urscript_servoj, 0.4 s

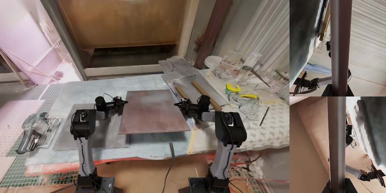R joints -4 121 65 45 -85 100, 442 -182 153, 17 99 0, -36 6 -93, 17. L joints 2 133 75 66 82 -118, 481 174 136, 17 -99 0, 36 6 93, 16. Camera -54 19 825, 66 2 -75, 1 -100 -2
servoj([-0.0724, 2.1126, 1.1419, 0.7851, -1.4878, 1.7512]) # right
rq_move(209) # right
servoj([0.0431, 2.3244, 1.3078, 1.1441, 1.4341, -2.0583]) # left
rq_move(210) # left

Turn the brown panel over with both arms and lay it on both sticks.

servoj([-0.0630, 2.1865, 1.1188, 0.8958, -1.4186, 1.7403]) # right
rq_move(167) # right
servoj([0.0238, 2.3284, 1.2976, 1.1683, 1.3794, -2.0697]) # left
rq_move(255) # left
